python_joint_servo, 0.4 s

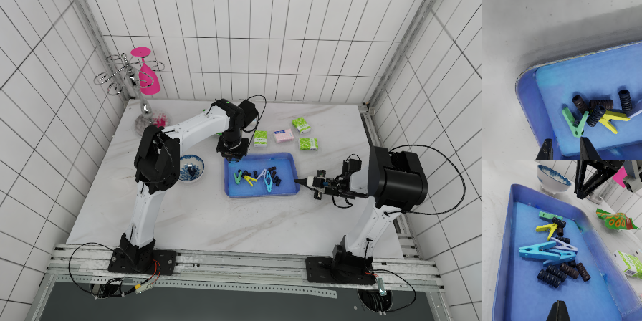R joints -11 107 32 7 -79 -95, 285 -193 52, 26 95 -18, 88 -15 46, 0. L joints -37 125 110 -71 0 -31, 350 36 87, 6 -4 -100, -13 -99 3, 23. Camera -176 -15 833, 57 3 -82, 5 -100 -1
right.servo_j([-0.198, 1.859, 0.553, 0.126, -1.375, -1.659])
right.gripper.move(0.000)
left.servo_j([-0.653, 2.181, 1.918, -1.236, -0.008, -0.536])
left.gripper.move(0.023)

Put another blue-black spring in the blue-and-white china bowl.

right.servo_j([-0.197, 1.866, 0.550, 0.114, -1.324, -1.664])
left.servo_j([-0.736, 2.395, 2.188, -1.345, -0.009, -0.641])
left.gripper.move(0.022)
